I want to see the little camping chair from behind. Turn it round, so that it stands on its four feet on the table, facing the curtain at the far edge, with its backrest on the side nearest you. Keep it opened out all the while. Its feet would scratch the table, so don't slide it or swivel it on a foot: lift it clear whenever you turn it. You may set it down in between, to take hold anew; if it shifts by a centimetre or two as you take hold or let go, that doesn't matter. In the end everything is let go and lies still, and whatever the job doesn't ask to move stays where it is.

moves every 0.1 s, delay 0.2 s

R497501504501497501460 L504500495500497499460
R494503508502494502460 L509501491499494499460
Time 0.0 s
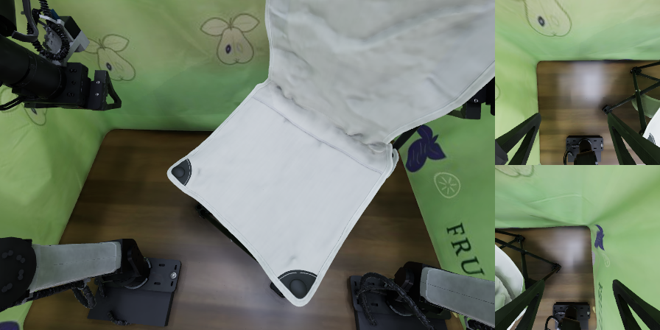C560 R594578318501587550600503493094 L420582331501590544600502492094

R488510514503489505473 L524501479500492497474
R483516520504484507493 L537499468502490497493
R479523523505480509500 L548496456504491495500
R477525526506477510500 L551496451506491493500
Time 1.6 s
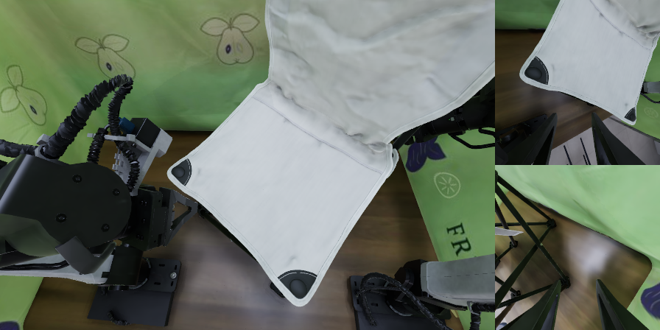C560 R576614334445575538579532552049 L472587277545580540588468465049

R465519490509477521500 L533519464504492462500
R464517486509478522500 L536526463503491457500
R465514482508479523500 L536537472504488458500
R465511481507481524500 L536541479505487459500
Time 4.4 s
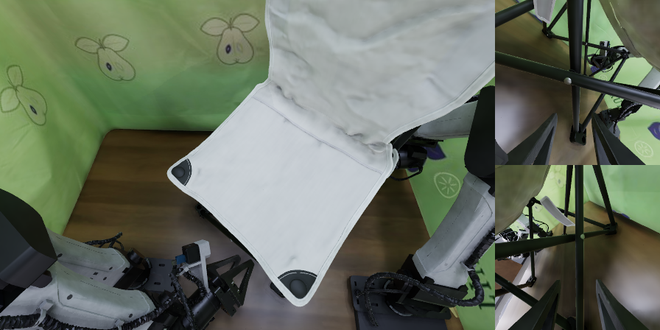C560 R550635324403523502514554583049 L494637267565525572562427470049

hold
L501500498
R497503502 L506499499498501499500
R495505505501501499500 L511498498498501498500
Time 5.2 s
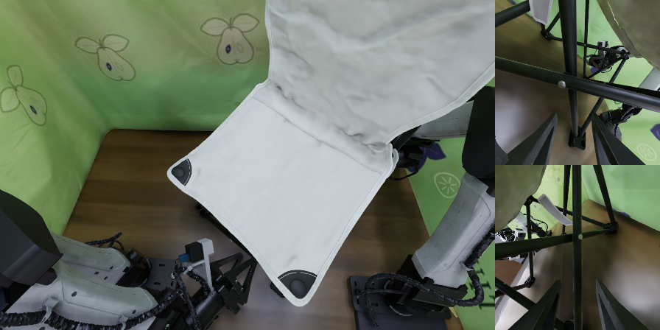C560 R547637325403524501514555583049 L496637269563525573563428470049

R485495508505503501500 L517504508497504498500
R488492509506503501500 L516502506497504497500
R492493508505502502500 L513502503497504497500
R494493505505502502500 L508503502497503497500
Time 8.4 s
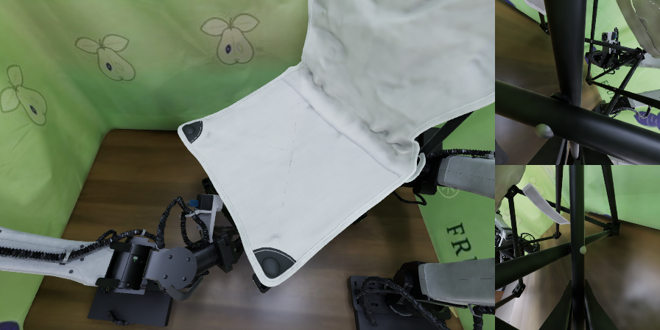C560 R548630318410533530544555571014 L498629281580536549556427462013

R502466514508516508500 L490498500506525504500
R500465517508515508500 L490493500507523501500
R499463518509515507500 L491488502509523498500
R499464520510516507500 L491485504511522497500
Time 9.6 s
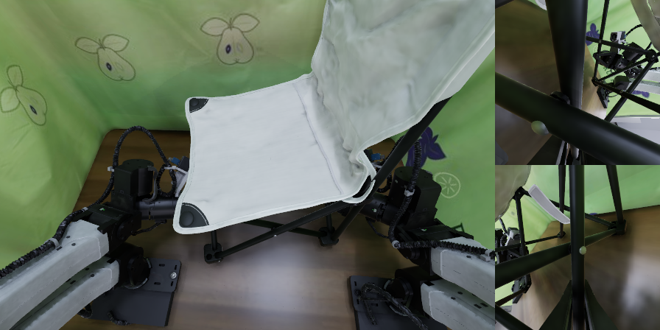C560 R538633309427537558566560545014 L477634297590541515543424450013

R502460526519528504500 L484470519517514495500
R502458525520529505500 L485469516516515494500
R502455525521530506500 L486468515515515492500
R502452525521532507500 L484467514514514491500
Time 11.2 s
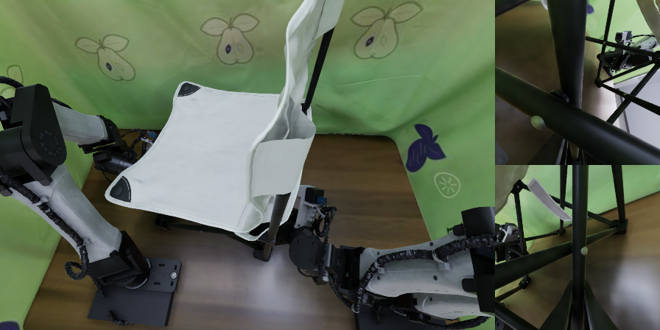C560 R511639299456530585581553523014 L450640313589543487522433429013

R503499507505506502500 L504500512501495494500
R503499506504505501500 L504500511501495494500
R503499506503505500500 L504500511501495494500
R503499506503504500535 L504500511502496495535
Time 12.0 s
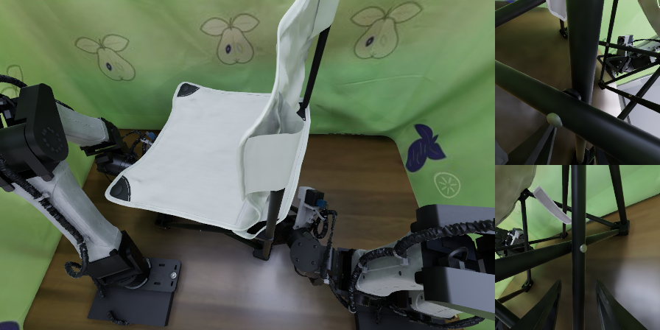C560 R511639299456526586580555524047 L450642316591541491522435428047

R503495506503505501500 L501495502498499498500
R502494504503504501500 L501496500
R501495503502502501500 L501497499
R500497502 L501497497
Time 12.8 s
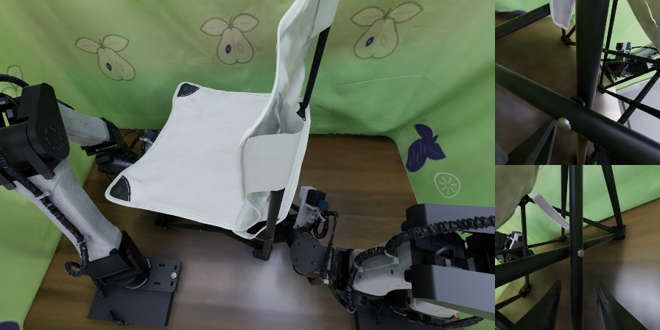C560 R511638301459523588581555523047 L451641317592538493522433429047

hold
hold
hold
R503503495499501498500 L499500498
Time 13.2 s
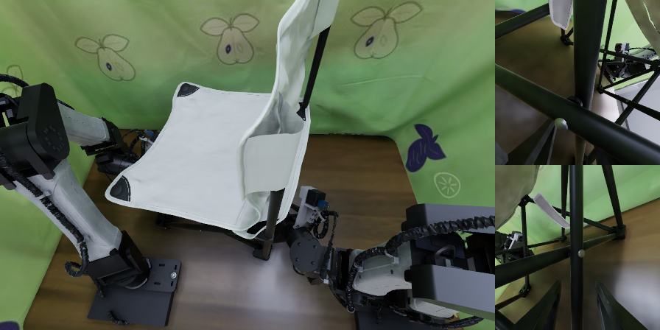C560 R511638301459523588581555523047 L451641317592537493522433429047

R507505490498501496500 L497498497
R507506484496497495500 L495496496
R505503478493493496500 L492495496499501501500
R504503481491488497500 L490494497
R503508483489484496500 L488494498
R502514487488482495500 L488495497
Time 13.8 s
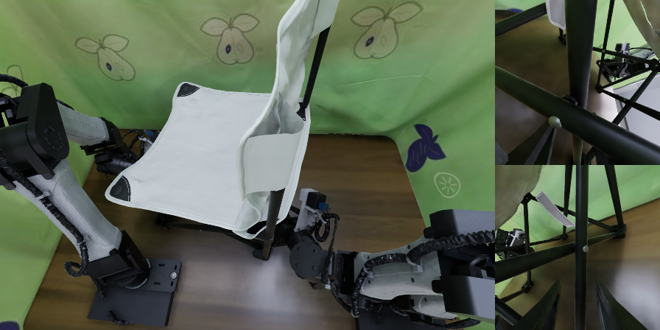C560 R511636298457524587580554524047 L450640316593537492521432429047

R502515491488482495500 L488496496
R502514491489482496500 L488496496500500501500
R501513489490481496500 L487496496
R501512487491480496500 L487497496501499500500
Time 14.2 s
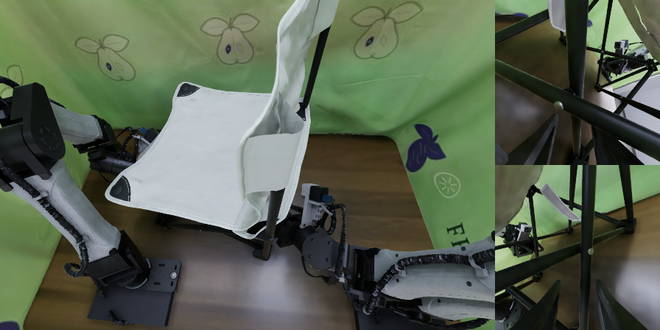C560 R511635297447530579576558529047 L447638317592537492521433429047

R501510486491479497500 L487498497502498501500
R502509484492479498500 L488499496503497501500
R502509482492478498500 L489500496504496501500
R502509480493477498500 L491500494505495501500
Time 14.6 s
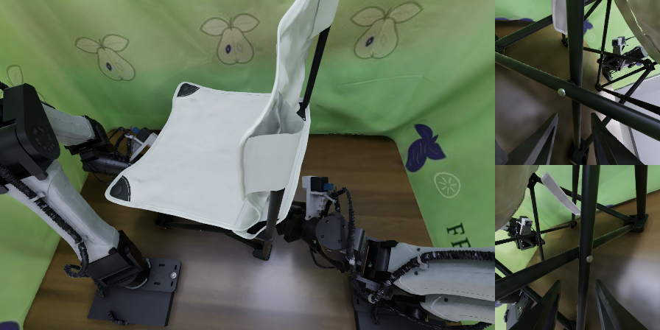C560 R512634298437534570572560535047 L444637317593537496523434428047

R502508479494476499500 L493501492505494501500
R504508475496474499500 L495501491506493501500
R505507472497472499500 L495501494509493502500
R507507468500468498500 L495502496511492503500
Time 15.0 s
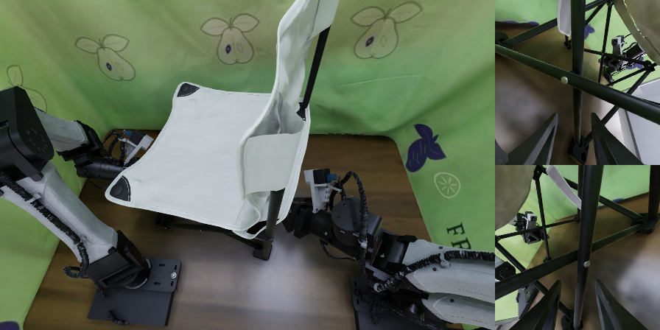C560 R514633298428536559565562543047 L441637316593536501526434429047

R509507465503465497500 L496503497511491503500
R519516471510464491500 L496505496512490503500
R528523477517464487500 L495506497513489503500
R527529493528465483500 L494507496514488503500
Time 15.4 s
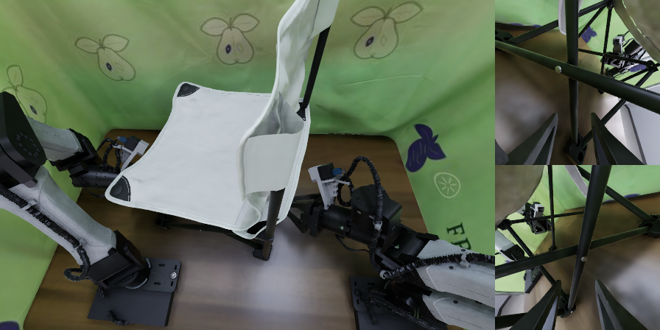C560 R519633297418535544556559558047 L441637313593536508531437429047

R520529504536465481500 L494508496514488504500
R504517510544461486500 L494508496514487504500
R494499517552458492500 L494508496514487505500
R487485519557455499500 L494509496515486505500
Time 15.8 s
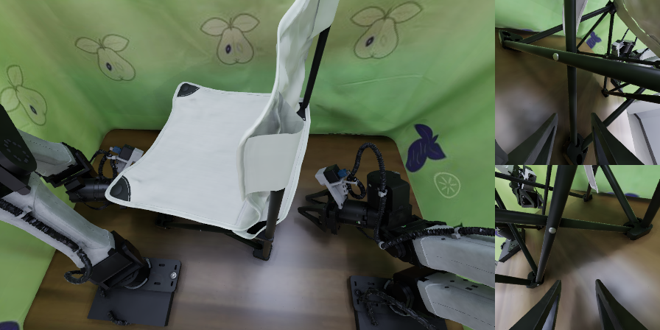C560 R530644301417546533550534579047 L440639310592535521538441429047

R486485517555455502500 L494509495515486506500
R487486513552457504500 L495509495514486506500
R487487509548459505500 L495509496514486506500
R487487505542463507500 L495508497513486506500
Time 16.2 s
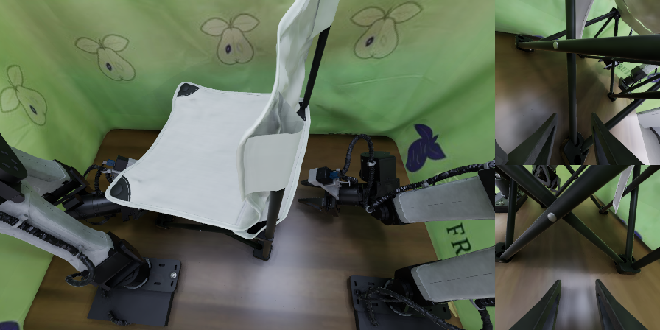C560 R529645312411540521517486598047 L439641307587533535548446431047

R488488502537467508500 L496508497511487506500
R490490498527473508500 L496506497510489506500
R492491496520479508500 L497505498509490506500
R494493493509485508500 L498504499507493505500
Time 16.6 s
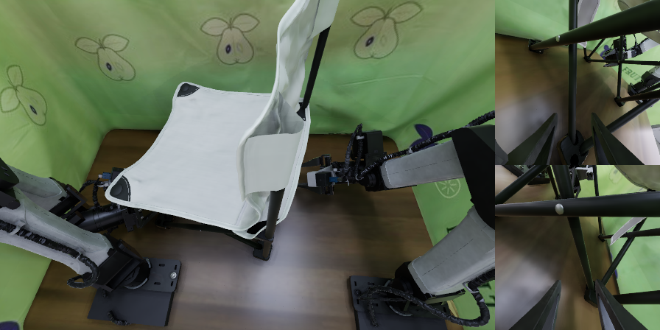C560 R525642322406532508486441579047 L438643305582532548558450435047

R495495491501490507500 L499503500506494505500
R497496488495493506500 L498503501505496504500
R498496486493495505500 L498502501505497504500
R498496485491496505500 L498502502504497504500
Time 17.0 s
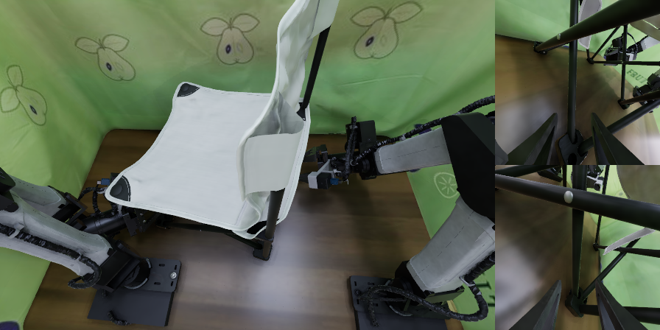C560 R524640326404530502479426563047 L438643304579531554562452437047

R498497485490496505500 L498502502504497504500
R498497485490496505500 L498502501504497503500
R498496486490496505500 L498501501503498502500
R498497488491497505500
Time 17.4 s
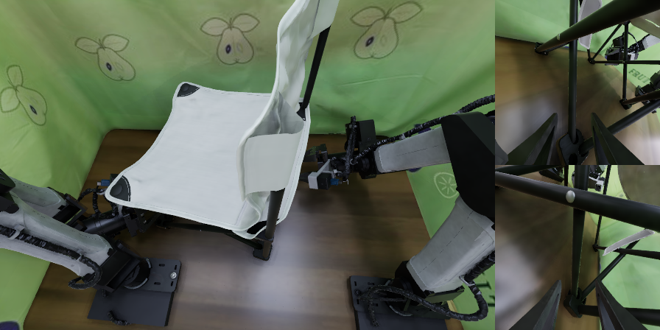C560 R524640325404529502478425562047 L438644304577531555563455437047

R499498491493498504500
R499499494495499503500
R500500496496500501500
R500501497
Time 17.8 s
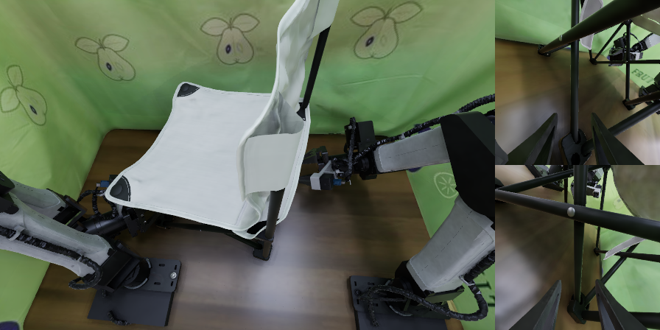C560 R523639323403526497479427566047 L438644304576531557565457437047

R500502498
R500502498
R500502498
R500502498
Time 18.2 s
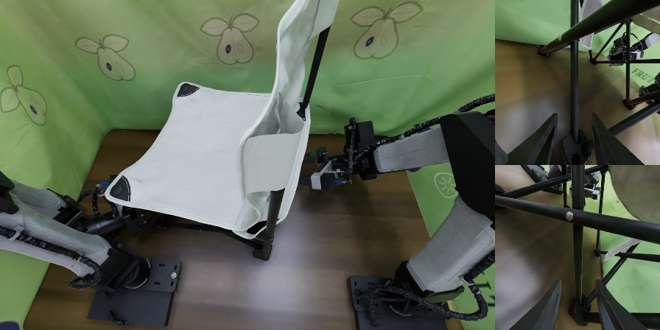C560 R523639322403525497480429567047 L438644304576531557565457437047

hold
hold
hold
hold
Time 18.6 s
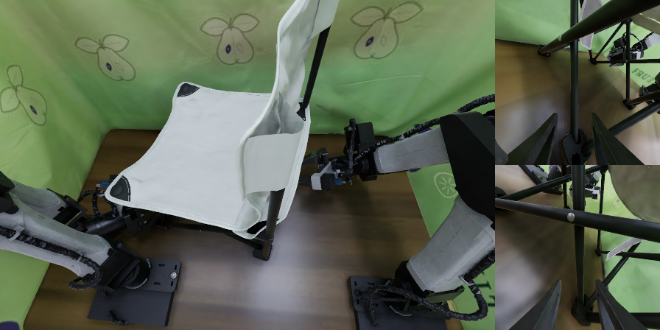C560 R523639322403525496480430569047 L438644304576531557565457437047

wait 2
R498499504 L501502505499498500500
R495499506503501500500 L501503509499497500500
R490499506 L505505514499496500500
R486501506 L508507517499497499500
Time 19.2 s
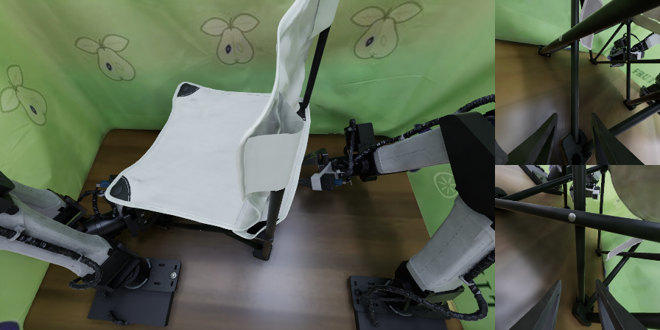C560 R523639322403525497480430569047 L438644304575531558565458437047

R482503505 L510507517499497499500
R481505505 L507506518500497499500
R483507505 L505504518501497499500
R483507504 L503502517501497499500
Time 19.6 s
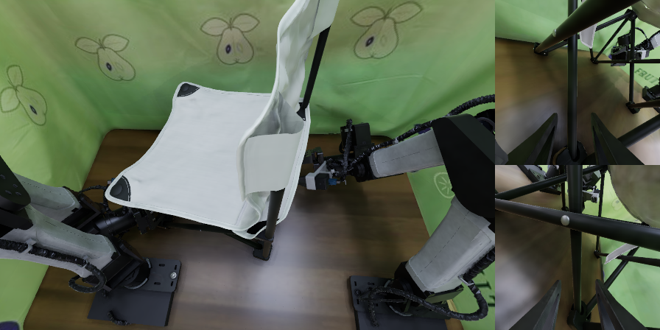C560 R519639322403524497480429568047 L443646306575533557565457438047

R486506505501501499500 L502501515502498499500
R488505504 L501500513
R491505504 L501499511
R493504504501501499500 L501498508
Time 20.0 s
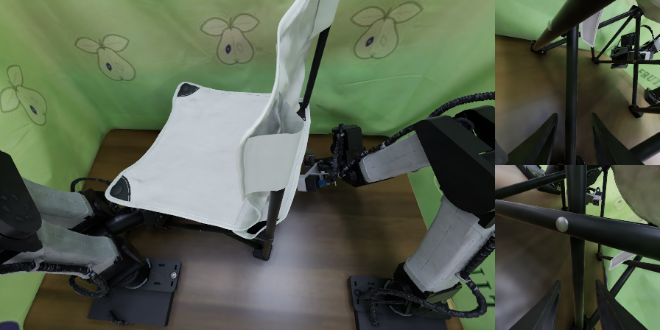C560 R514641322403524496480430568047 L445647308575534557566456439047

R496504503500501499495 L499497508503500500495
R497504503500501499495 L498496508503500500495
R498504503501501499490 L498496507503501500490
R498504503501501499490 L498496507504501500490
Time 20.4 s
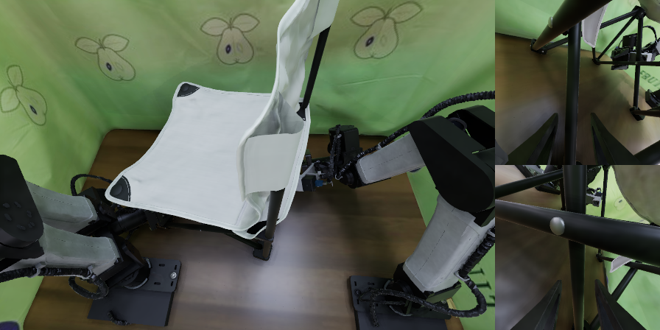C560 R513641322403524496480430568044 L446648309575534557566455440045

R498504503501501499490 L498496507504501501490
R498503502501501499490 L498497507504501501490
R499501502501500499490 L498498506503500501490
R499500501501500500490 L497498505502500501490
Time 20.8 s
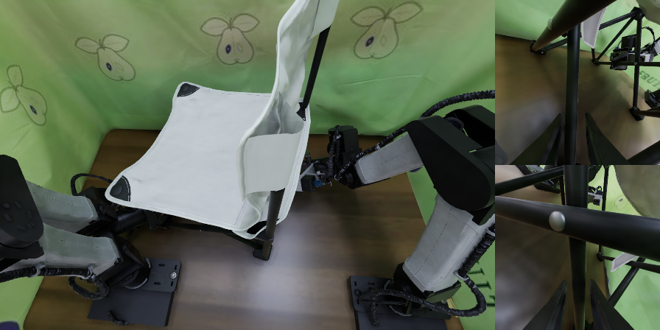C560 R513642322403525496480430569030 L446648309575533557566456439030

R500500501501500500490 L498499503501500500490
R500500501501500500490 L499499502500500500490
R500499501500500500491 L500500499499500500491
R500500500499500500493 L500501499499500500493
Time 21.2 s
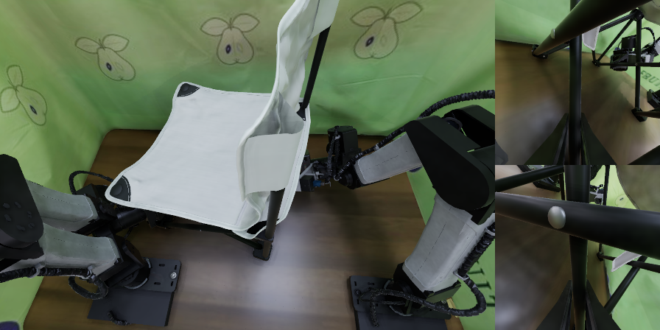C560 R512642322403525497480430568015 L446647311575532558566458438015

R500500500499500500495 L500501499500500500495
R500500500499500500495 L500501499499500500495
R500500500499500500505 L500501499499500500505
hold
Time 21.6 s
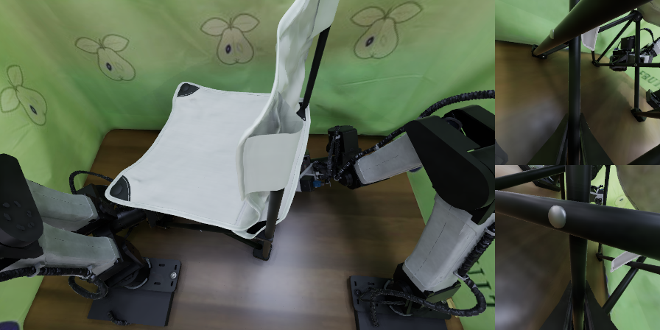C560 R512642323403525497480429567013 L446647311575531558566457438014

hold
hold
R501497497496500499500 L504496494494500497500
R501494495493500498500 L508490488489500493500
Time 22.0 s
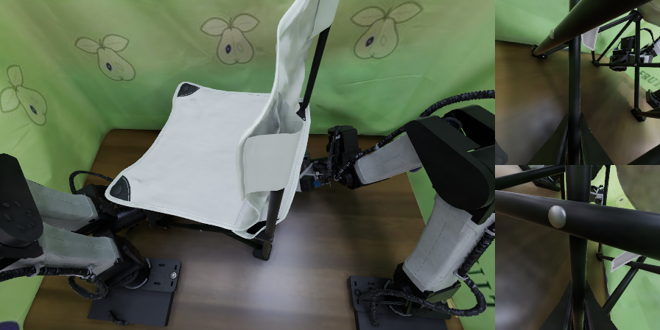C560 R512642323403525497480429567013 L446647311575531558566457438014

R501479499494502498500 L510477485491501494500
R501464503494504498500 L511463485494502494500
R498452507499511500500 L507457490501507496500
R495442513505517502500 L503454497509511497500
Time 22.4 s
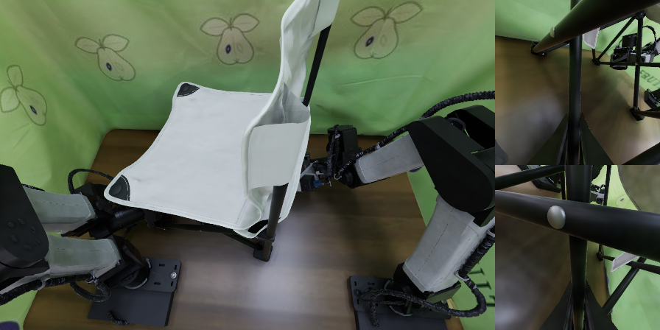C560 R513641322404526496479431569013 L446645309575537556567455440014

R494442509509525505500 L498462506512516496500
R494444507513531507500 L495469511515519496500
R497454501512535507500 L497476518515521495500
R500459499511538508500 L498479522514521495500
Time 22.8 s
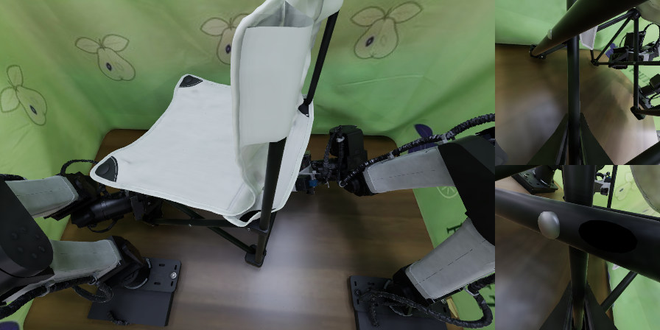C560 R511636317405532506483437576013 L443637310579539547561454435014

R505462499511539508500 L504480525513520494500
R509464500511539508500 L507481526511517494500
R513463502511538509500 L512481526509515493500
R515466501511537508500 L514481525508513493500
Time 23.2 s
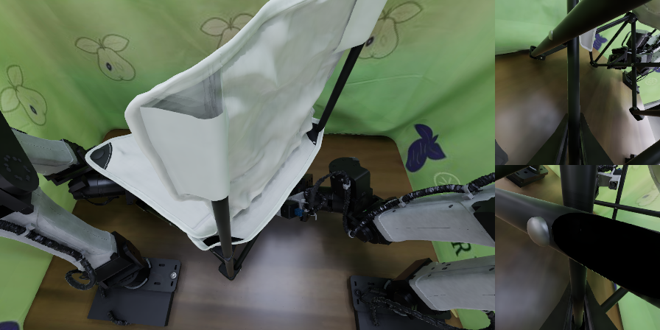C560 R509637305412538528497437577013 L442636316589537526541456420014

R517468501511537508500 L517482523507512493500
R519470501510536508500 L519483520505511494500
R522471501510535509500 L521484518504510494500
R524471500509535510500 L523484517502509494500
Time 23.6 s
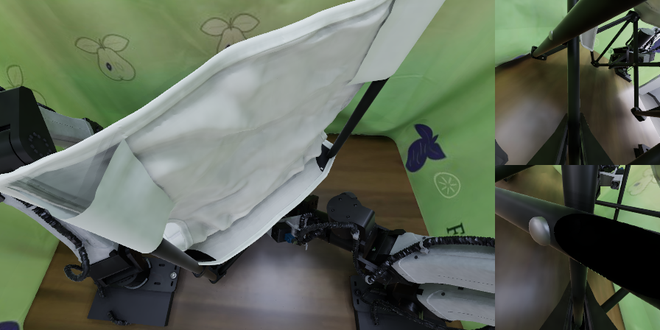C560 R510636296422540548511433573013 L447636323593535508522461410014

R526472497509535511500 L526485514501509494500
R528473496509535511500 L528484513500509494500
R528473492509534512500 L531484511499509494500
R528472490510533513500 L533484510498509494500
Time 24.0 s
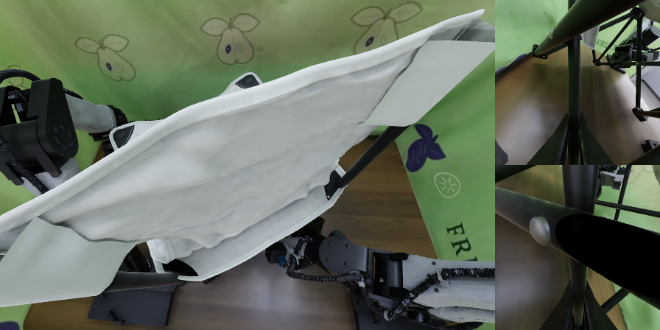C560 R512636287434539564522429567013 L456636326593535492505466406014

R523470488509529514500 L532484508498507494500
R518468487509525514500 L531484508497505495500
R513467490507522515500 L526485507497503495500
R510467491506519516500 L523485507496501495500
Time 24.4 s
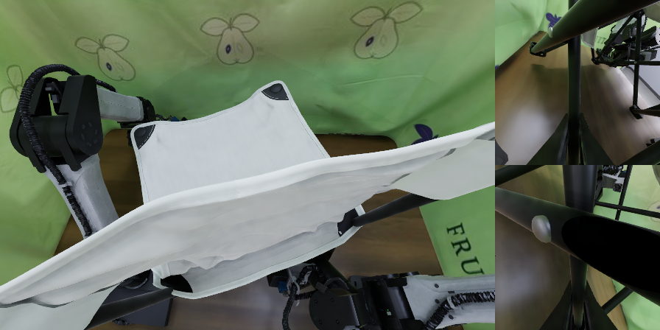C560 R517637278445538575530426560013 L468636326590535475486468406014

R508466494506517518500 L519486506495499495500
R506465494506516519500 L518486506495498495500
R506463496507515520500 L517485506496498495500
R506462497507515520500 L517485506496498495500
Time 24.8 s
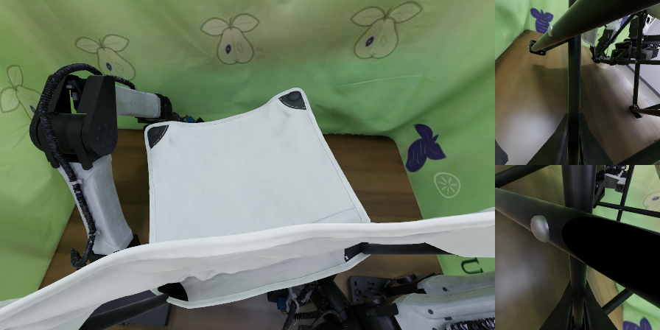C560 R519636271453539579534425557013 L476637324587535466476470408014

R507461498508515520500 L518485506496497495500
R506461498508515521500 L519485506496497495500
R507462496508515521500 L521487506497498495500
R507464494508515521500 L525489505498499494500
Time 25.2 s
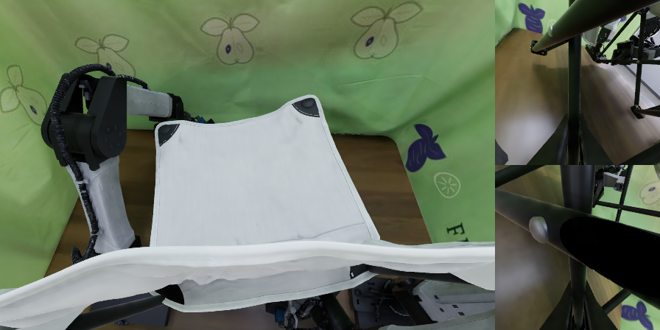C560 R520635266461540583540426554013 L481636322584535460470468410014

R504473484506513520500 L532495501500502493500
R500481476505512519500 L538501497502504493500
R495495479504506516500 L532510498503503493500
R489504484504500513500 L524517503504501492500
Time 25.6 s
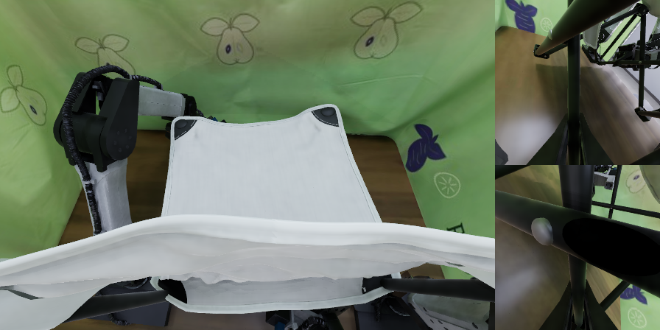C560 R522634260471536589553429546014 L488637320581535454465466413014

R488503495506496510500 L515517507504498491500
R485500498507494509500 L509516508503497491500
R485495500507493508500 L507511507502496492500
R486497500506493508500 L506509505502496492500
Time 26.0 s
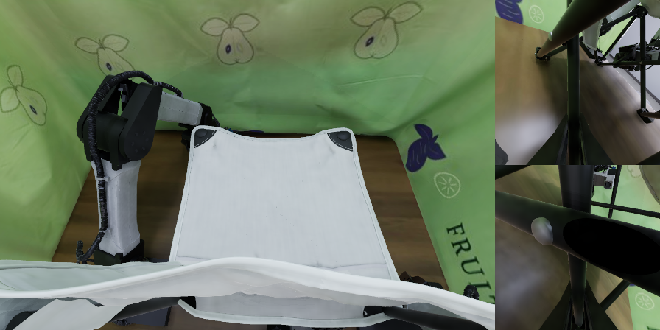C560 R523642255477535591558430542014 L494644317578536449460465415014

R487498499505493507500 L506505503502497492500
R488498499505493506500 L505503502501497493500
R488498499504494505500 L505503502502497493500
R488498499504494505500 L505503502502497493500
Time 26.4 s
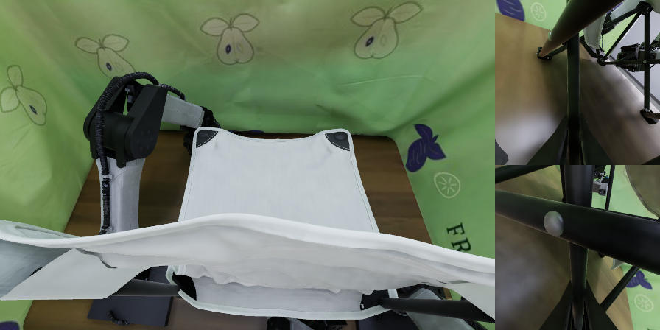C560 R523642255476532592559430540014 L494647317579535449461465415014

R488499499503494505535 L505503502502497493534
R488499499503494505535 L504503502502498493534
R490496500503495503520 L502504500500498495519
R493494501503496501500 L499505496
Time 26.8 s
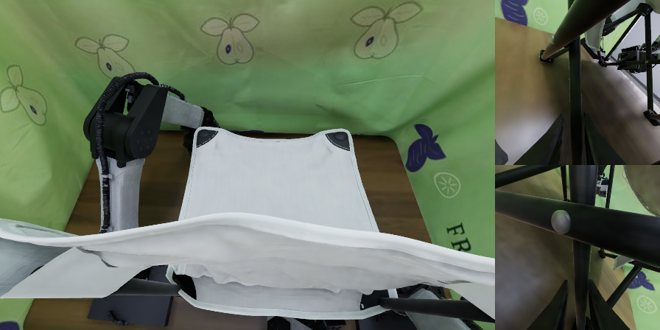C560 R522643255473530592560431540037 L495647319581533451461468414037

R497494501503497499500 L499504495
R499495501502498499500 L499502497
R500497501 L499501498
R502497501 L499501499
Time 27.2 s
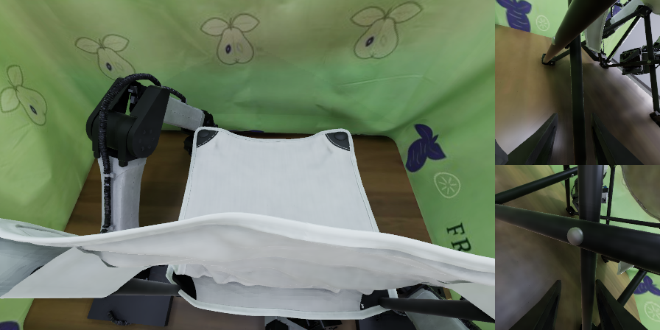C560 R520642255469528591561433542048 L496647319583530453461470413047

R502498501
R502498501
R502498501
R502498501
R502498501
R502498501
